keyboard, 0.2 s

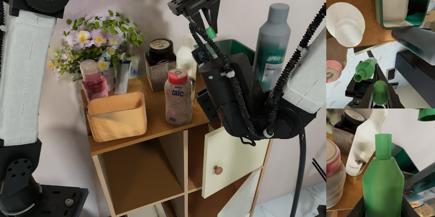R 106 320 503, -1 25 97, 87 -47 14, 43. L 86 210 550, 39 92 0, 88 -37 30, 19. Camera 428, -4 60 80, 100 6 0

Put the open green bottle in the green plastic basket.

R> x43 L> a3 r8 w2 e1 x19
